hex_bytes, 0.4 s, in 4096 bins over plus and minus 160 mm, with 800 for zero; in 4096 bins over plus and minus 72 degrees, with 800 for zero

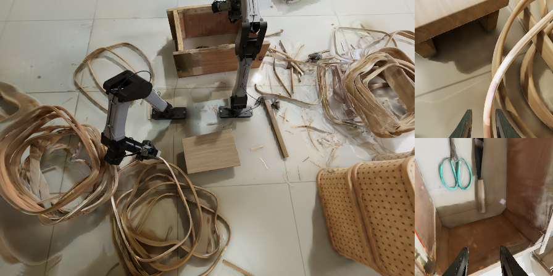R 143 634 841, -3 95 32, -6 -32 94, 37. L -240 824 144, 67 71 -22, -29 -2 -96, 29. Camera 898, 2 96 28, 100 -2 0

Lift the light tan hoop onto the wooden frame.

80080080080080080098C7FC8037FC800800800B21
